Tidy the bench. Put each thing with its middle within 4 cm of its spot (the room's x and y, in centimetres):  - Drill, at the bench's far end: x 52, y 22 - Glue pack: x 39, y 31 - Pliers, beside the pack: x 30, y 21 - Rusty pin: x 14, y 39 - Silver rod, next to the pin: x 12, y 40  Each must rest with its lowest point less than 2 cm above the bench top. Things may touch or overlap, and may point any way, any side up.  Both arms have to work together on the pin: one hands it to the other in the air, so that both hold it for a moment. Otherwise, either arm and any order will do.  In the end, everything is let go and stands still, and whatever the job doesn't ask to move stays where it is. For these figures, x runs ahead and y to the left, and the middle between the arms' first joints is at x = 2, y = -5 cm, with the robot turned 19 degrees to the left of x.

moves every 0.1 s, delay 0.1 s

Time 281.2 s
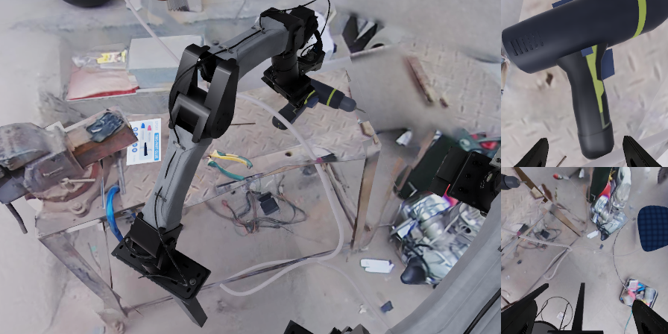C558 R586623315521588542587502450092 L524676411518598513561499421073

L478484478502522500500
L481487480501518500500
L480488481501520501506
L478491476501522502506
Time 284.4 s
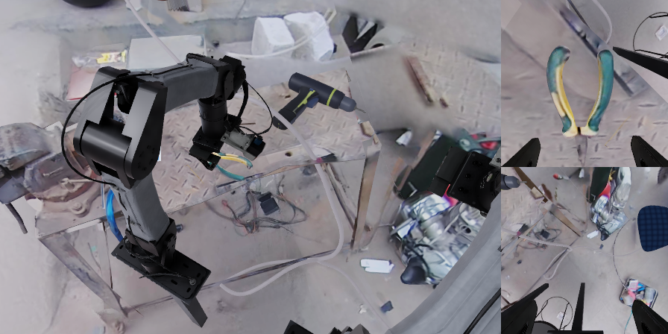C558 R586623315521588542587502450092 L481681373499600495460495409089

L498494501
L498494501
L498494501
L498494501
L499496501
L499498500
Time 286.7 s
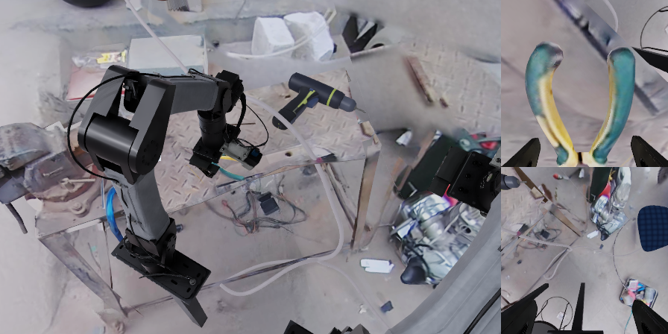C558 R586623315521588542587502450092 L480691374499600499458498409089

L499508497497500501460
L499508498497500501460
L499508496496500501460
L499508496496500501460
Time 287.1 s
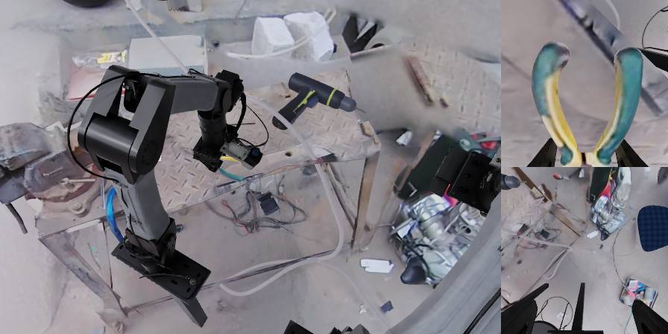C558 R586623315521588542587502450092 L480691374500600500458500409057

L499508496496500501460
L500502498496500501490
L501497500496500501490
L509485505497497501490
L517473512499495500490
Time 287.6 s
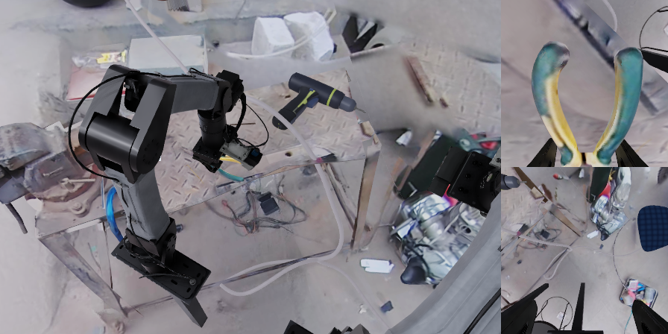C558 R586623315521588542587502450092 L479691373498600496458496409057

L536462522503489499490
L551458525505484498490
L554465520505481498490
L550473516504479498490
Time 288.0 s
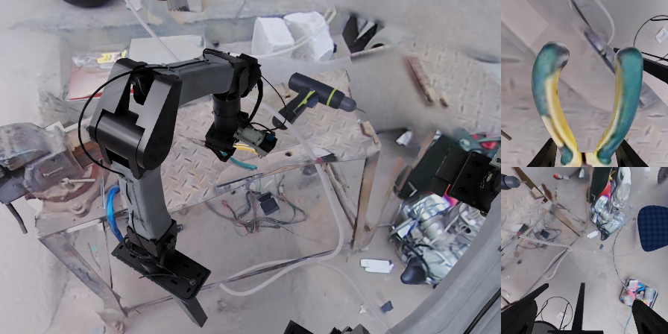C558 R586623315521588542587502450092 L491679377497600496466495406057

L544478512503480498490
L539489511502482498490
L536497511502483498490
L525512508502487498490
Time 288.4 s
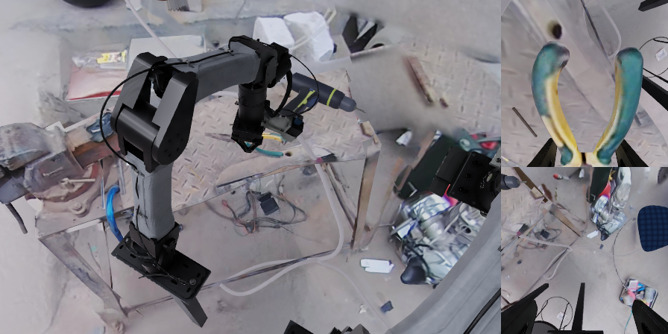C558 R586623315521588542587502450092 L501676379498600497479497402057

L517519506502491498490
L510520504501494499490
L505523497498496501490
L504522497
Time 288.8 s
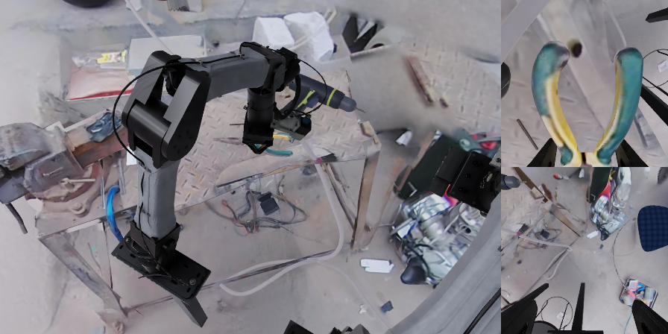C558 R586623315521588542587502450092 L505681380500600499487499401057

L504518497
L504514498
L505513498
L505511498
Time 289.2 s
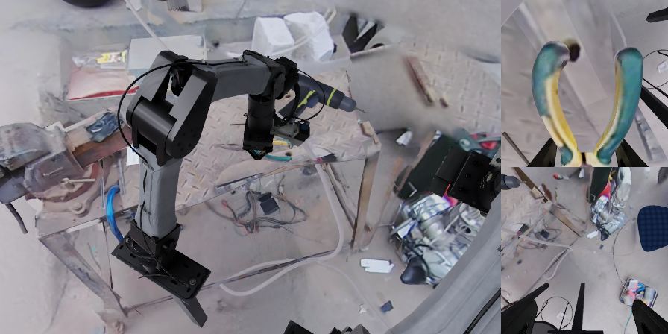C558 R586623315521588542587502450092 L505686380499600499488499401057

L505511498
L505511498
L505512498
L504509497
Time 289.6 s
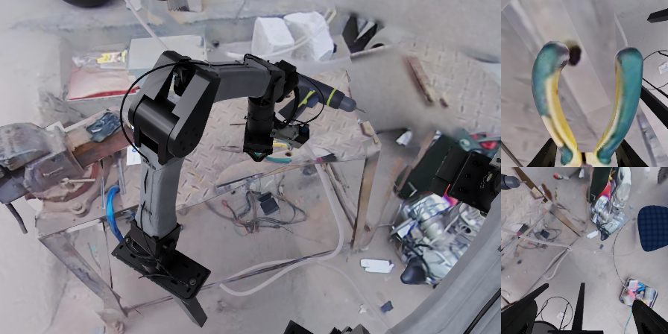C558 R586623315521588542587502450092 L505688380499600499488499401057

L504506498
L505504498
L505504499
L505504499
L505504499
L505504498
L505504498
L505504498
L505504499
L505503499
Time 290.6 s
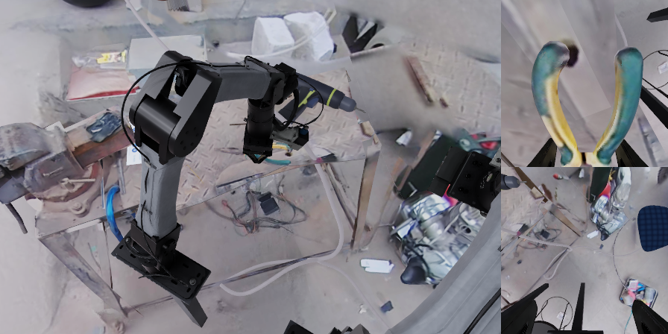C558 R586623315521588542587502450092 L505689380499600498488498401057

L504503499
L504501500
L504501500
L504501500
L504501500
L504501500
L503501500
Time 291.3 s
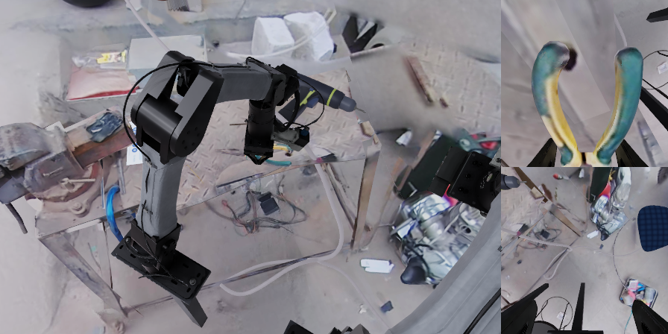C558 R586623315521588542587502450092 L505690379498600498489498401057

L503500501
L502499501
L502499501
L502499502
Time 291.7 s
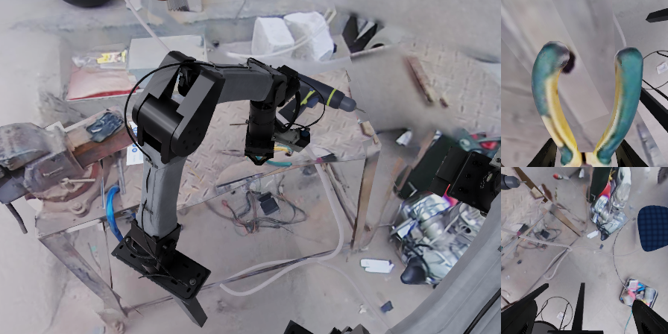C558 R586623315521588542587502450092 L506691379498600497489497401057

L502499502
L502499501
L502499502
L502499502
L502499501
L502499502501501499522
L502499501501501499522
L502499501500501499518
hold
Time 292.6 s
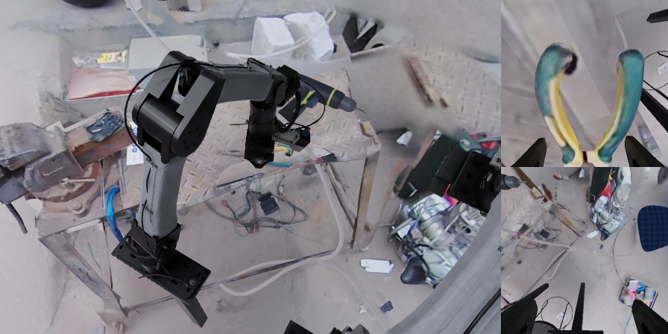C558 R586623315521588542587502450092 L506691380499600498489498401077

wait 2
L502493502
L503487503
L505473509
L507462514502500498500
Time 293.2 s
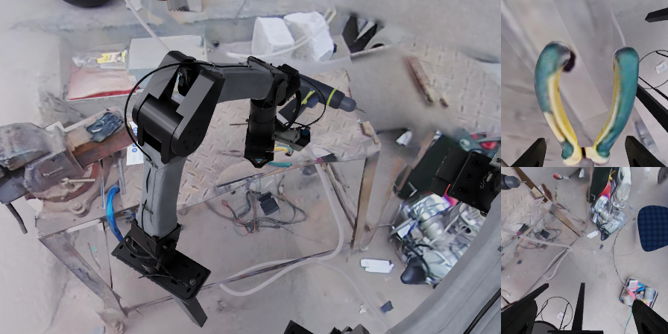C558 R586623315521588542587502450092 L506688379497600496489496401077

L502457527503497496489
L496457536503495495489
L488467542502494494479
L484479543501494495484
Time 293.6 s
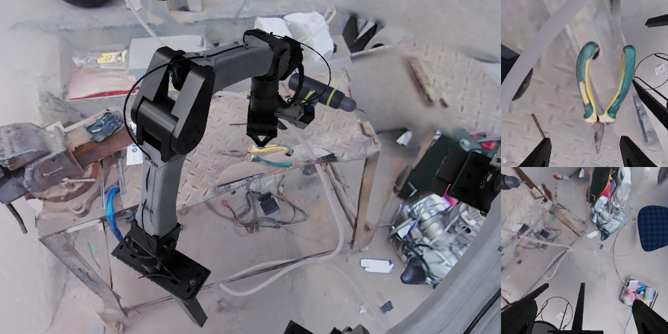C558 R586623315521588542587502450092 L506675387501600499493499400063

L483486539499495496492
L484496536499495495490
L486503533500495495490
L490505522500497496500
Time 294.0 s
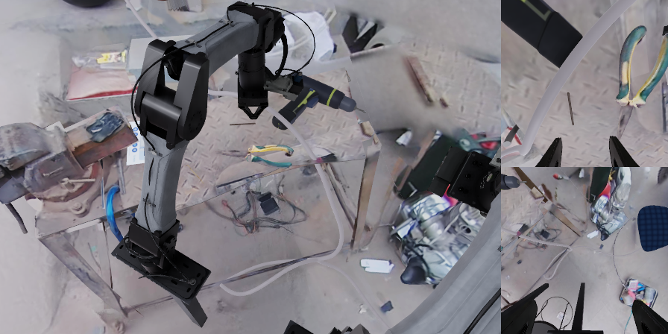C558 R586623315521588542587502450092 L500671401505600499502498400042

L495511513500499497500
L499513508501500497500
L499516505
L495520499497499499500
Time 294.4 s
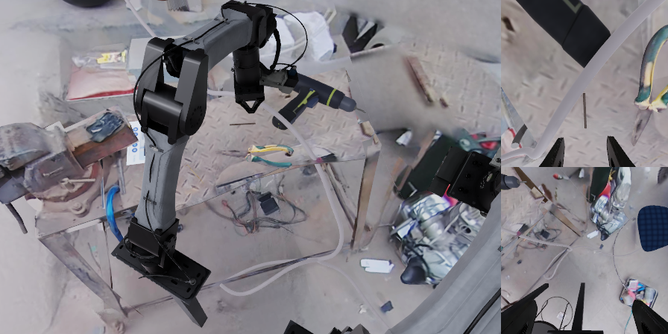C558 R586623315521588542587502450092 L500673405508600501504501400042

L494519498496499500500
L494516498497499500500
L495516498497499500500
L495516498
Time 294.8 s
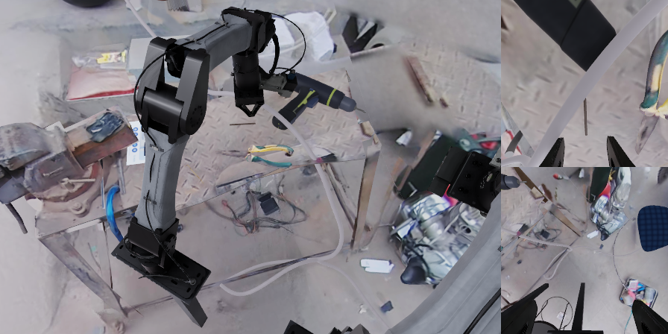C558 R586623315521588542587502450092 L500677405508600501504500400042

L495516498
L495517497497499500500
L494514497497499500500
L494511497497499500500
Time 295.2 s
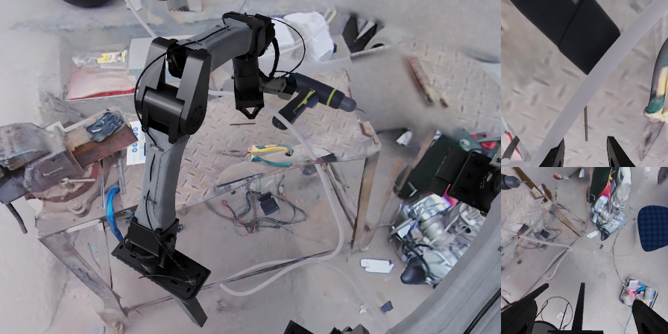C558 R586623315521588542587502450092 L500680405508600501504500400042

L495509498497499500500
L495508498
L495508498
L495508498
L495507498
L495508498
L495507498
L495508498
L495507498
L495507498
L495507498
L494511498
L493514498497499500500
L492520498497499500500
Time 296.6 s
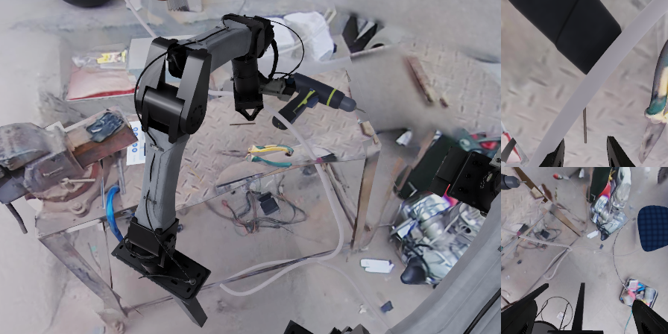C558 R586623315521588542587502450092 L500681405508600500505500400042

L492524498496500500500
L492527497496500500500
L492528497497501500500
L494524496
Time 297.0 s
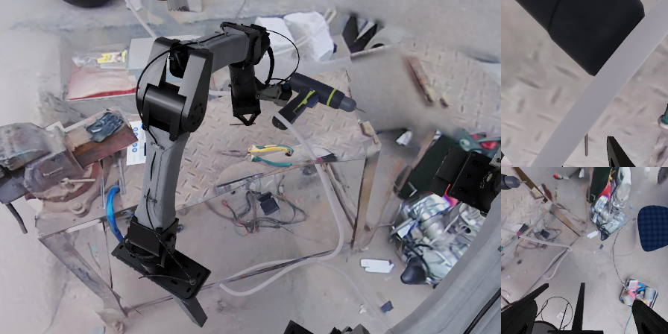C558 R586623315521588542587502450092 L498687405509600499506498400042

L496520496
L497515497
L497513497
L497512497
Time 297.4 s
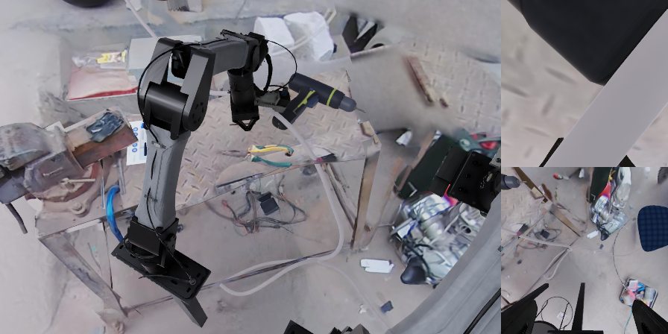C558 R586623315521588542587502450092 L497691405509600498506498400042

L497513496
L497512496
L496513495497501501500
L496513495497501501495
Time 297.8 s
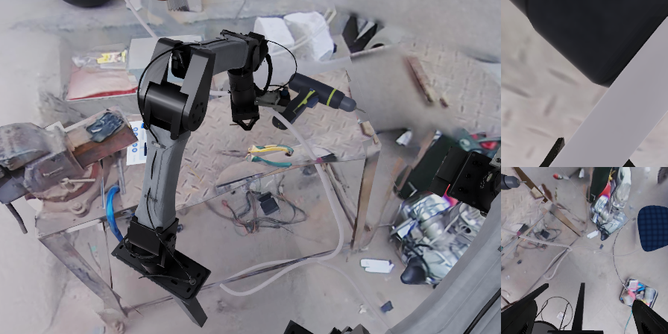C558 R586623315521588542587502450092 L498691405509600499505499400042

L496512495497501501495
L496512494496501501493
L496512493496501501493
L496512493496501501493
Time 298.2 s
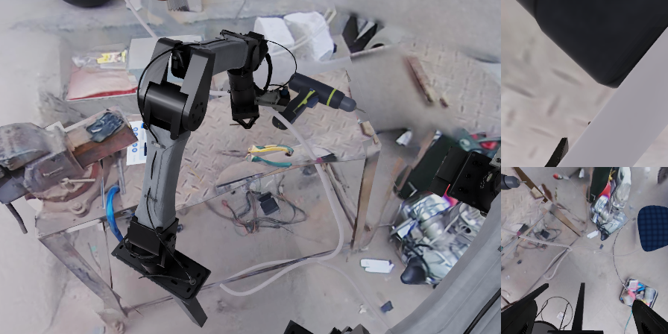C558 R586623315521588542587502450092 L498692406509600500505500400034

L496512492496500501493
L496512492496500501493
L496512492496500501493
L496512492496500501493
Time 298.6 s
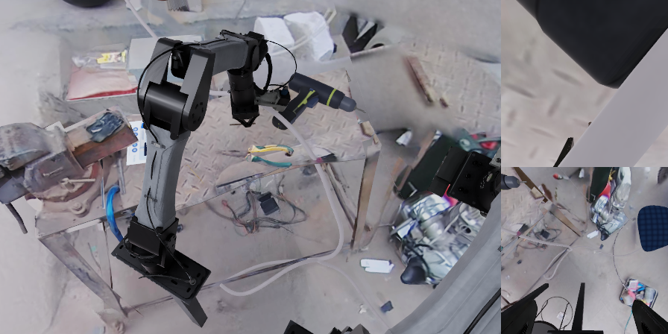C558 R586623315521588542587502450092 L498692406510600500505500400022

L496512492496500501493
L496512492496500501493
L496512492496500501493
L495512492496500502494
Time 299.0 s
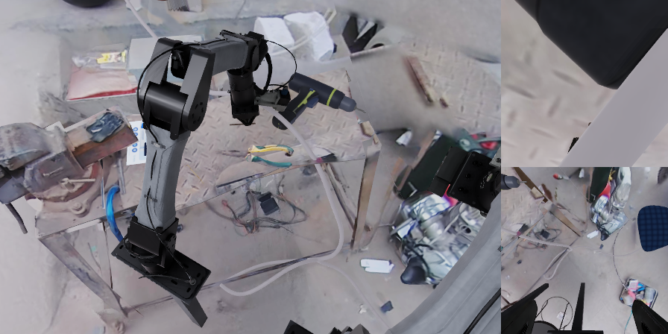C558 R586623315521588542587502450092 L498692406510600500505500400013

L495512492496500502495
L495512492496500502495
L495512492496500502495
L495512492495500502500
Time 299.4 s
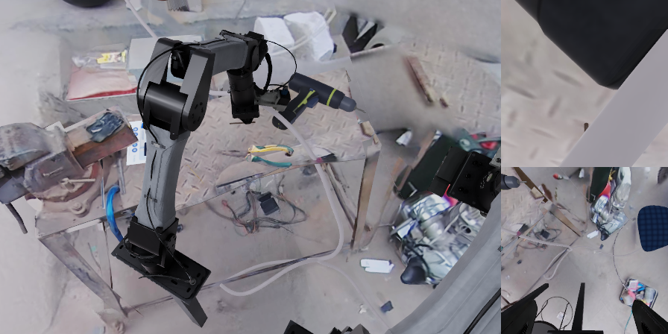C558 R586623315521588542587502450092 L498692406510599500505500400003

L495512492495501502500
L496512493496501502500
L496512494496501502506
L496512493496500502500
L496512493496500502500
L496512493496500502500
L495512493496500502500
L496512493496500502500
L496512493496500502500
L496512493496500502500
L496512493496500502500
L496512493496500502500
L496512493496500502500
L496506494496500502500
L496500496496500502500
L498486499496500502500
L500471505
L503470512
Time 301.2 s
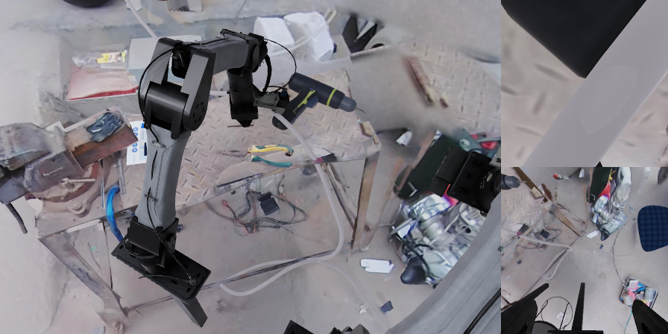C558 R586623315521588542587502450092 L496691403507599493505492400003

L508460520507497498500
L510452519508494498500
L513454516508487498500
L515461513508481499500
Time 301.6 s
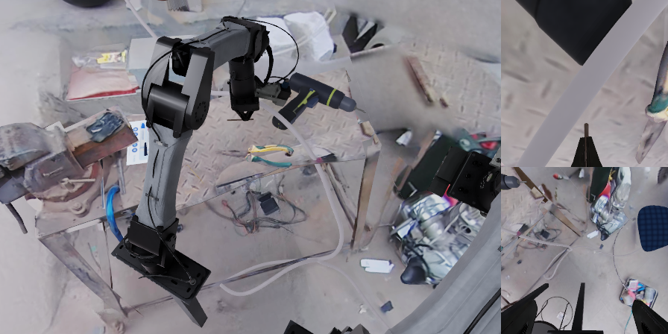C558 R586623315521588542587502450092 L497684404506599491509490401003

R495503504502499499500 L516466507507477500500
R490506508503498499500 L519467505507474500500
R479514514506496498495 L517468505507474500500
R472518517508495497495 L515467506508474500500
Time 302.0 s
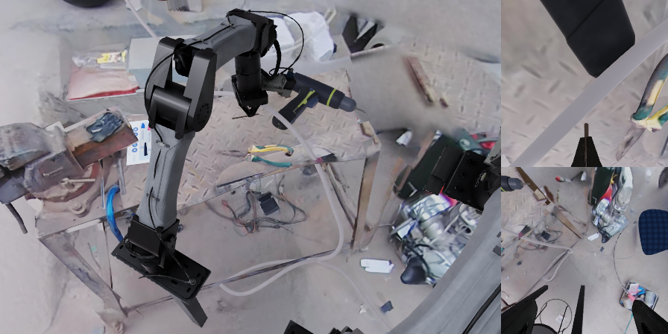C558 R585625318522587545588502453092 L501680402505599491529490405003

R472517514507496498500 L513467508509478500500
R472518513507497498493 L512467508509480500500
R473520516507498497495 L512466507509481500500
R470523517507497497495 L512466507509481500500
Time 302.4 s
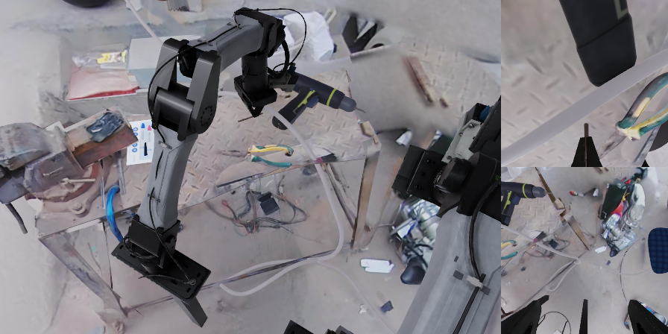C558 R575630326521580556592503462084 L503678401504600492548491413003

R480518510505500498500 L511468508509485499500
R481518510505500498495 L511468509509485499500
R479518514507499497494 L511468507509484499500
R473522517508498497495 L513468507509482499500
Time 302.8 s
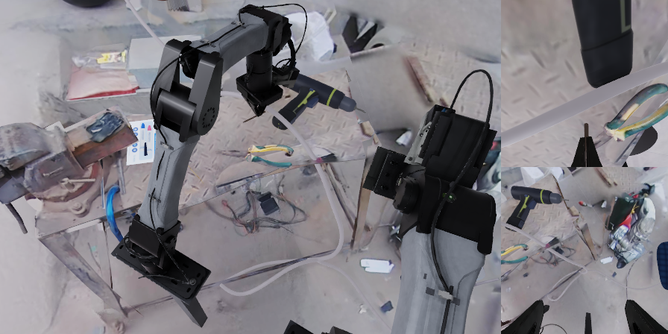C558 R566635333520574564595503468078 L505676400503600493561493421003

R482519509505500498500 L511471507509486499500
R483519509505500497493 L511470507509486499500
R480518514507499496495 L510470506508485499500
R474522517508498496500 L512469506508483499500
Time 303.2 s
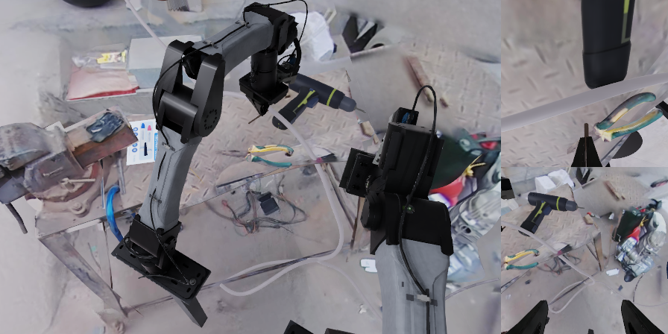C558 R558640340518567572597502474071 L507674398502600493572494431003

R483519510504500498500 L511472507508486499500
R485520509504500498495 L510474507508485499500
R481520515507499498495 L510476506507484499500
R474526518507497497495 L511475505507483500500
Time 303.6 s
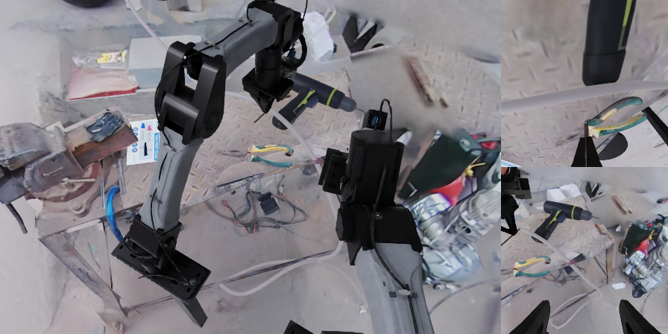C558 R550644347516558580598502480067 L510670397502600495581495441003

R483526510503499498500 L510477505507486499500
R484525510503500498493 L510478505507486499500
R481523514506499498493 L510478505506485500500
R475527518507497497500 L512476504506483500500
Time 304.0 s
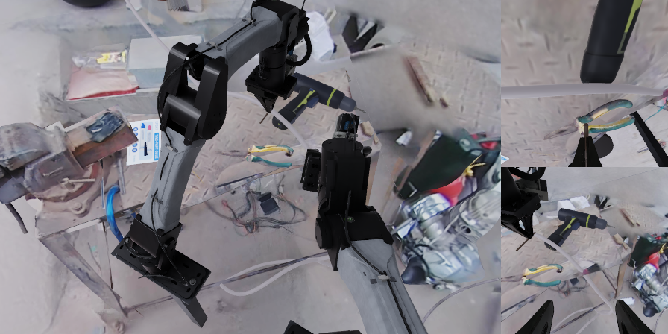C558 R541649354512549586599502486059 L512668396501600495588496453003

R483527510503499497500 L511479506507486499500
R483527510503499497495 L510479505507486499500
R480524514506498497495 L509478504506484500500
R475529516506496496500 L511476504506483500500
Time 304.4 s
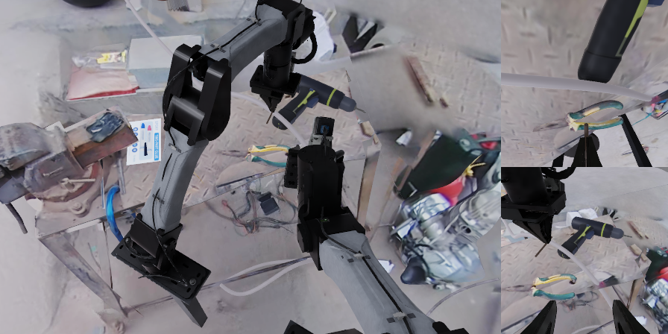C558 R532654362507537593600503492053 L514666394500600494595498468003

R484528509502498496500 L510478505507486499500
R486527512501498495495 L510482505507486499500
R485522518504498496495 L509484504507486500500
R482525520503497496500 L509485504506486500500
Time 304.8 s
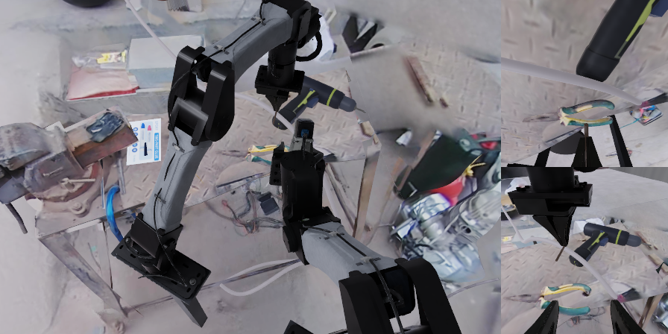C558 R526660367504531595600502496050 L516665394500600494598499480003

R488519513501498496500 L508485504506489499500
R493509515502499497500 L506490505507492499500
R495500519504500498500 L505493506507494499500
R495500521503500498500 L504496503506495499500
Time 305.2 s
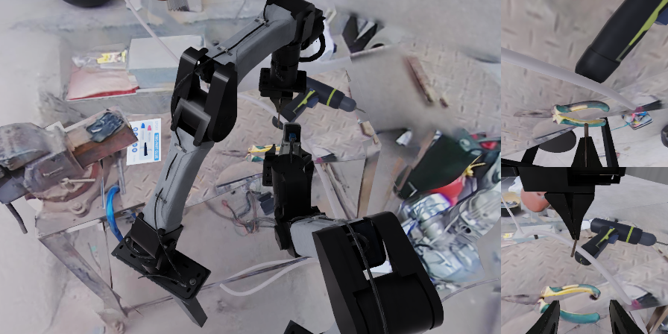C558 R522668373502530595600499498049 L518667393500600494600500490003

R496500519 L503494502505496500500
R497498517 L503491502506497500500
R497496515 L503489503506498499500
R498496513 L502491503506498499500
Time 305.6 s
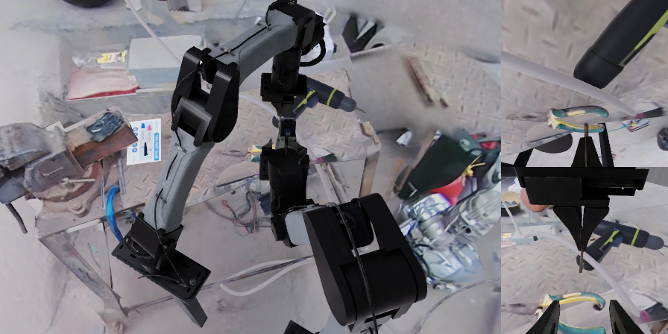C558 R521669376502530595600498499049 L518670393499600494600501493003

R499496513 L502491504506499499500
R499497514 L502491504506499499500
R499497514 L502490504507499499500
R500496511 L502488503507499499500
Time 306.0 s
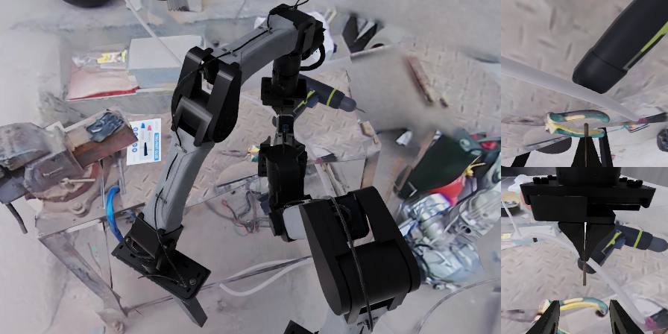C558 R520670379502530595600498499049 L518673393499600493600501494003

R501495508 L502483503507500499500
R501495507 L502479505507500498500
R500495507 L502478505507500498500
R500495507 L502478505508500498500
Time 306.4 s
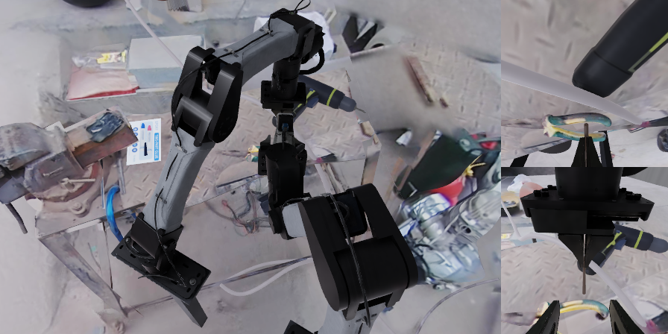C558 R520670380502530595600498499049 L518675392498600492600502494003

R500495507 L503478505508500498500
R500495506 L502478505507500498500
R500496506 L502478506508500498500
R501497505 L503478506508500498500
R501497504 L503478505508500498500
R501497504 L502478506508500498500
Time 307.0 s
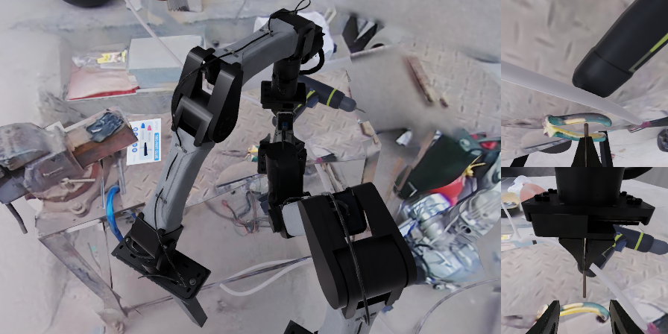C558 R520670380502529596600498499049 L518675392498600492600502494003

R501497504 L503477505508500498500
R501497504 L502478505508500498500
R501497504 L502478505508500498500
R501497504 L502477505507500498500
R500497504 L503477506508500498500
R500497503 L503476506508500498500
